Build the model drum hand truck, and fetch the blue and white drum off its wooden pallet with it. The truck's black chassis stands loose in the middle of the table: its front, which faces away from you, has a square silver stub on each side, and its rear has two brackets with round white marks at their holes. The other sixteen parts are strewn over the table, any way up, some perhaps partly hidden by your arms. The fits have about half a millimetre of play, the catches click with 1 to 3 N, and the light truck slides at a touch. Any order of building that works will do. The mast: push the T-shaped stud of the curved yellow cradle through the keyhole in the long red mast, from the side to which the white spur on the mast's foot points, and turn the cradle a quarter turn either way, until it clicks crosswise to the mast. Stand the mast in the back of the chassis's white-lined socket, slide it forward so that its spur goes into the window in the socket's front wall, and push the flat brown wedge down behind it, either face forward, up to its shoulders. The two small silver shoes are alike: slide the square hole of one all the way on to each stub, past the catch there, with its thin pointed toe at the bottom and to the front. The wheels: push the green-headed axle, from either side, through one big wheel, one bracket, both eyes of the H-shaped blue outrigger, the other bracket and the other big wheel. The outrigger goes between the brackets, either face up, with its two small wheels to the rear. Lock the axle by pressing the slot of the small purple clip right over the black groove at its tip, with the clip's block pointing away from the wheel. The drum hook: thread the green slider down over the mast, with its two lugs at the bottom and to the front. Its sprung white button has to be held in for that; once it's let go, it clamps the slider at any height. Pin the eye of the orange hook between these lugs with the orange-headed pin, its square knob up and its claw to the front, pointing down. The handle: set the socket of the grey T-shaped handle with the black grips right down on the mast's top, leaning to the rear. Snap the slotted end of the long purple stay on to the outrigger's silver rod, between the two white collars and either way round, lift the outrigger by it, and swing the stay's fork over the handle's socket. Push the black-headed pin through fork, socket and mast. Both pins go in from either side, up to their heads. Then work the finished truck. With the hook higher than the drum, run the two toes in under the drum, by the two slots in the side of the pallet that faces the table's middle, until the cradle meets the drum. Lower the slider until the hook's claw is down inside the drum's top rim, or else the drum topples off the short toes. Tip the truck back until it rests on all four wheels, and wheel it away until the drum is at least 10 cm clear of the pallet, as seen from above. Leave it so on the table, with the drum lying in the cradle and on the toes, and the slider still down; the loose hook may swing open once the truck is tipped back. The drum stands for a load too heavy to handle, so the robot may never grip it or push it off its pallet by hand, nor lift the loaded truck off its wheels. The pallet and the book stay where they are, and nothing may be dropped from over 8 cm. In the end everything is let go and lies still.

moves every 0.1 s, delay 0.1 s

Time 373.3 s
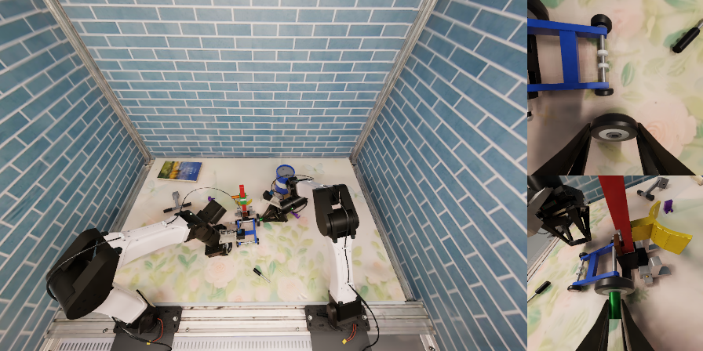C550 R499693351420552471487533594015 L459691322540591503516496401055

L513473526508505463490
L513472525509505463490
L512472524509505463490
L512472524509506464490
